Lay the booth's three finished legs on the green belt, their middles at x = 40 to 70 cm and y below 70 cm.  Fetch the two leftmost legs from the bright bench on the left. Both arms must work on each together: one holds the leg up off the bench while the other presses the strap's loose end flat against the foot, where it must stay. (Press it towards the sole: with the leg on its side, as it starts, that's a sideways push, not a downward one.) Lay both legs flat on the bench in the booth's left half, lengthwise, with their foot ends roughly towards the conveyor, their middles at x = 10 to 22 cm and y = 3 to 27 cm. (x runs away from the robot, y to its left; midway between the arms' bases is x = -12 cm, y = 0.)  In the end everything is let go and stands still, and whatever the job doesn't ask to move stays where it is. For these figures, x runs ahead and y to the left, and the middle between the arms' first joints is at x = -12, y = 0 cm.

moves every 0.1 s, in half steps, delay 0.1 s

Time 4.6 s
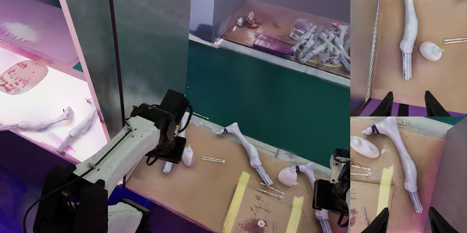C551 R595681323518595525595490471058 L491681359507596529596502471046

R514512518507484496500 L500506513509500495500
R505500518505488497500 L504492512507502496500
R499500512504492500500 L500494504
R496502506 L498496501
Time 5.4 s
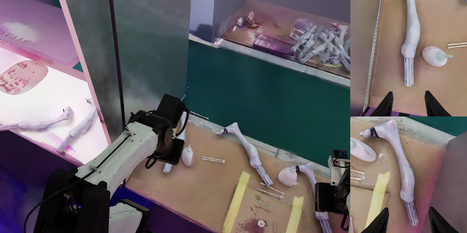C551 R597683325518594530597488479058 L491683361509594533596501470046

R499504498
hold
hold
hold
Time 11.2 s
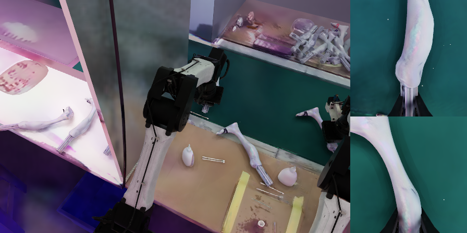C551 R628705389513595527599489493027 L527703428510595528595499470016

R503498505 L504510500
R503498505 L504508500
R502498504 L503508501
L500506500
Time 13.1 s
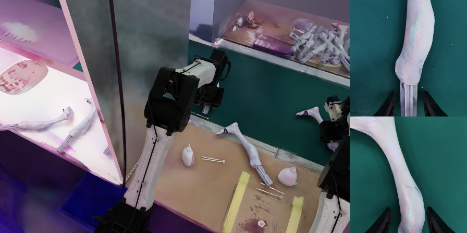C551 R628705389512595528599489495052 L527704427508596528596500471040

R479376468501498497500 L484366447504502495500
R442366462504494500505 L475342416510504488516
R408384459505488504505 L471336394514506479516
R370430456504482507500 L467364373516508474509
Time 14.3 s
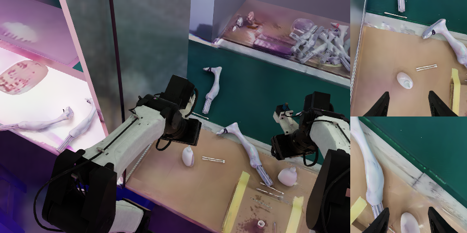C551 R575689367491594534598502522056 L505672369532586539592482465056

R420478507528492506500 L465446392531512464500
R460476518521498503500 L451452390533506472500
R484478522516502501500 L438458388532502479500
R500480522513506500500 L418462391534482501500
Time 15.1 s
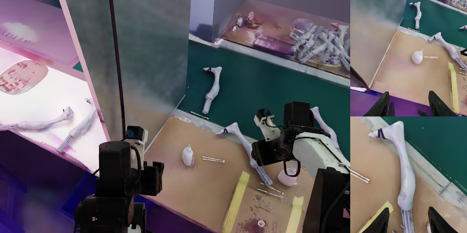C551 R562688366485589544596502527056 L480660339524563574597483483056

R502488508 L386484470494418528500
R502492508 L380482480493414526500
R503494505 L376476489490412525500
R502496504 L362474507479418529500
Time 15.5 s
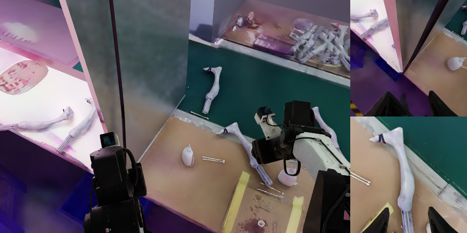C551 R562687367486588546596502527056 L463660334483570570596496528056

R502496504 L349468521472422532500
R502496504 L360462547469462532500
R502496504 L371458563470496529500
L382454582480532519500
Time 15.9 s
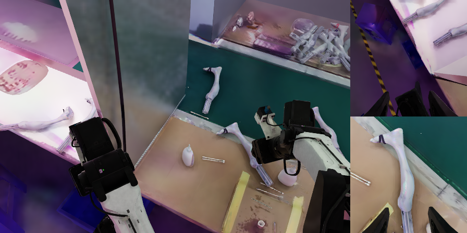C551 R562686367486588546596502527056 L444662336456582536579515560057

L398456604486562507500
L412462632494582496500
L423468649499594489500
L434474661507596487500
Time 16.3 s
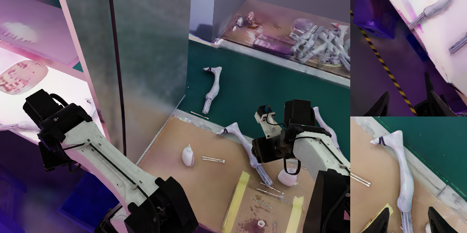C551 R562686368486587546596502527056 L426662348469591527589519541057

R501502497 L440478661511594486500
L447476661515594486500
R501502497 L454480660514592484500
L465488648517586485500
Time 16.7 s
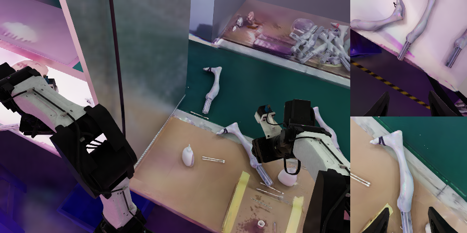C551 R562686368486587546596501527056 L412664372494595531600506501057

L479492636517582485500
L494488604518568486500
L503484581517558489500
L517478543516540492500
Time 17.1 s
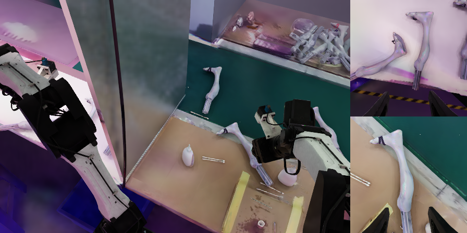C551 R562686368486588546596501527056 L403668393511594533594501467057

L523472522514526493500
L525472510512516494500
L519470511512512496500
L515472512513510498500
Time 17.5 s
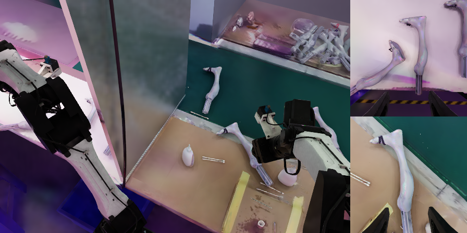C551 R562686367486588546596501527056 L403668396517593532590498457057

L514472513513508498500
L511476512511506499500
L509478509509504500500
L505484504507502501500
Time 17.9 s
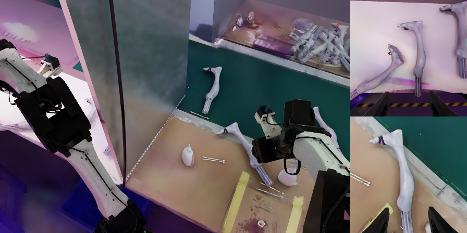C551 R562686367486588546596501527056 L405667397519592535589499455057

L503488501
L500490500
L499490498
L499492498
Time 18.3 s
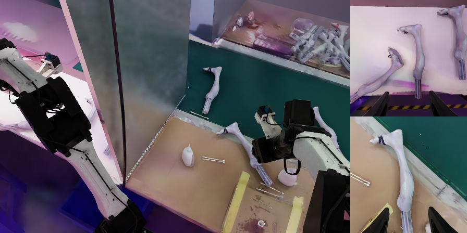C551 R562686367486588546596501527056 L405666398520591536589499454057

L499494498
hold
L497506499
L497508499
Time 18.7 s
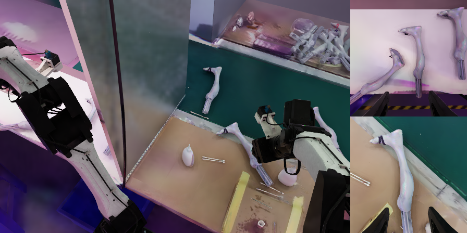C551 R562686367486588546596501527056 L405664398519591538589501454057

L499506498
L499506498
L499506498
L497504499
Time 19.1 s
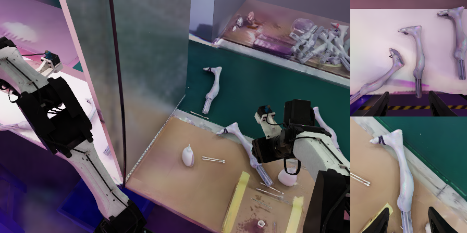C551 R562686367486588546596501527056 L405665398519591538589501454057

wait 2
R495522512 L478514500497512508500
R489544526 L456526498497526515500
R484566539 L423548499497546529500
R482588545 L398572494493560535500
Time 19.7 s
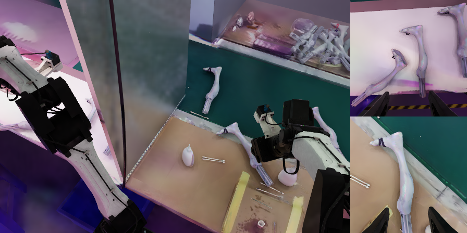C551 R561687369486587547596501527056 L403664399517591538585506448057

R489580539 L385586485491568540500
R494562537 L384584483490574543500
R496544531 L404570484490568539500
R496536527 L421556486492560533500
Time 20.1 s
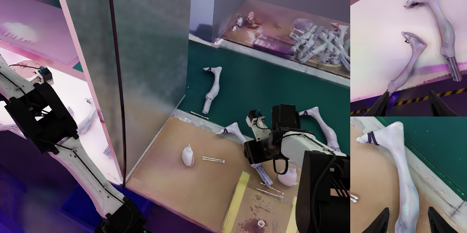C551 R559698374486588545596501528056 L385675399510594533563520425057

R497528520 L455538487493540522500
R498522514 L478528487492524511500
R498516510 L489522488494512505500
R497516508 L491520491494506501500
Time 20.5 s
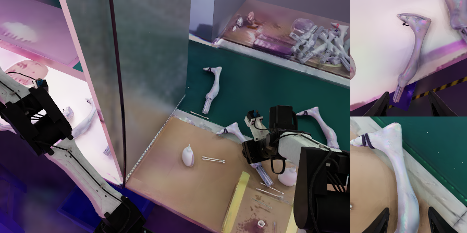C551 R559700376486588546596501527056 L379678399505595531545525414057

R499518507 L493520490494504501500
R498518505 L493520490493502499500
R497514504 L495520491493500499500
R497506504 L496518493
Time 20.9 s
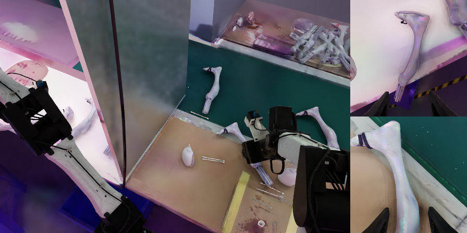C551 R559702376486588546596501527056 L378679398504595530543525413057

R500500504 L499510494
L501502497
hold
hold
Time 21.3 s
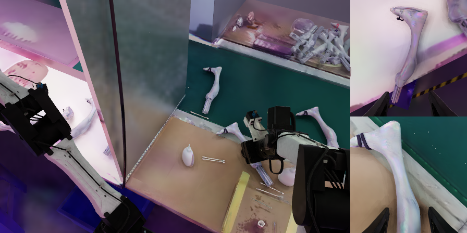C551 R558702377486588546596501527056 L377681397505596528543523413057

hold
hold
R502500499499500498460 L499526507
R502500499499500498460 L500552513
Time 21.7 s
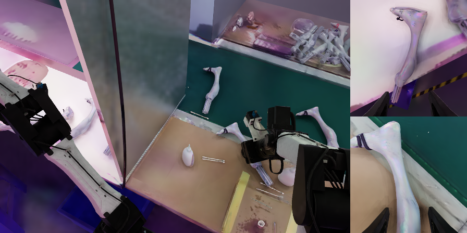C551 R558702377486588546596501527047 L377681397505596528543523413057

R501502497500500500462 L502580521
R499502498500498500474 L501586529
R499480498500498500474 L496572531506498504500
R499458498498498501474 L497562533506498504500
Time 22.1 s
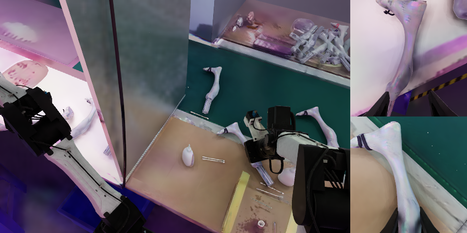C551 R559702377486588546596501527027 L378692397507596526543520412057

R515430521496502500490 L498546530506498504500
R531406547493504499490 L498534528506498504500
R551418575493504499490 L502522521
R571460574487504500490 L504514516
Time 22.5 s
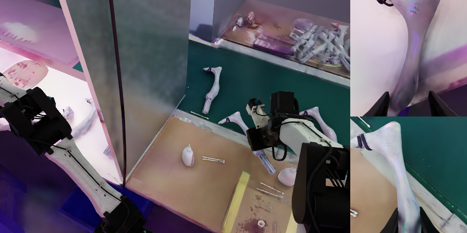C551 R561691385487587547597500526027 L377699400505596528543523413057

R583510557478502500490 L506510512
R583532545476496501490 L509512509
R583532548485492501490 L510508506
R583524552494488501490 L507504505
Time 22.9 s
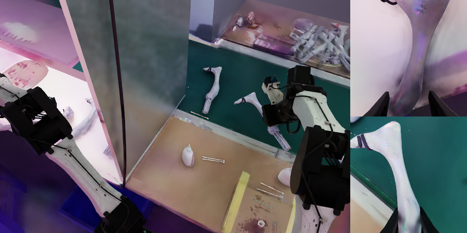C551 R576689400491590543598500522027 L377700401505596528543524413057

R571536547499488503490
R559552542502486504490
R528562519500488504490
R505562506499488507490
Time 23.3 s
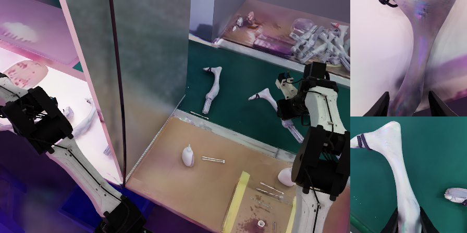C551 R590696410492590544597498523027 L377700402505596529544524413057

R490544498501490506490
R490530503505492504490
R488520504505492504490
R490510503504494503490
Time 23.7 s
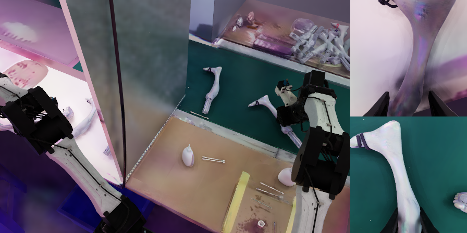C551 R591704410490590543597499525027 L378701402505596529544524413057

R492508497502494504490
R492508497502494504490
R493508495499494503490
R490506494499494503490
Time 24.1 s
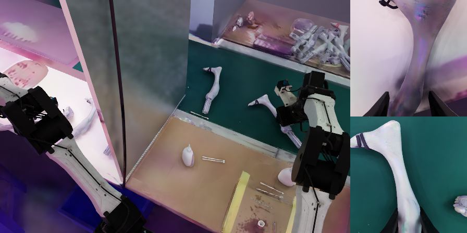C551 R591704411489589544597499525027 L378701402505596529544524413057

R492506493
R494504492
R496502493
R498500492
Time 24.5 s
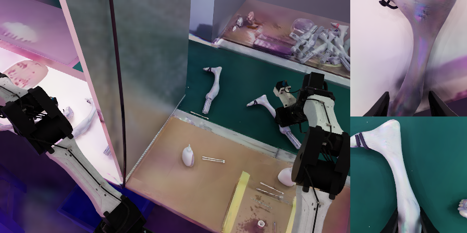C551 R590705411487589545596500527027 L378701402505596529544524413057

R498500492
R498500492
R499500494
R499500494
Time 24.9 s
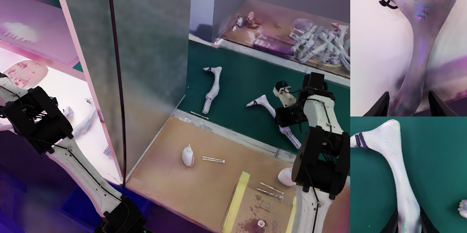C551 R590705411487588545596500528027 L378701402505596529544524413057

R499500494
R500498496
R501498497
hold
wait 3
